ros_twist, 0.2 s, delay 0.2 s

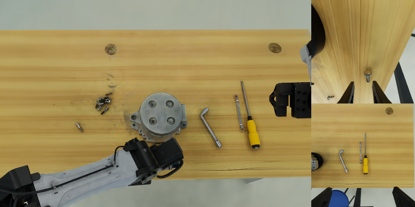R 281 -353 309, 47 0 -88, -1 -100 0, 95. L 199 16 40, 24 15 -96, -97 -2 -24, 30. Camera 59 -40 795, 41 -1 -91, -3 -100 0

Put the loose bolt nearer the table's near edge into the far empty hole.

right_twist: {linear: {x: 0.000, y: 0.000, z: 0.000}, angular: {x: 0.00, y: 0.00, z: 0.00}}
right_gripper: {position: 0.095}
left_twist: {linear: {x: -0.003, y: 0.000, z: -0.028}, angular: {x: 0.00, y: 0.00, z: 0.00}}
left_gripper: {position: 0.029}
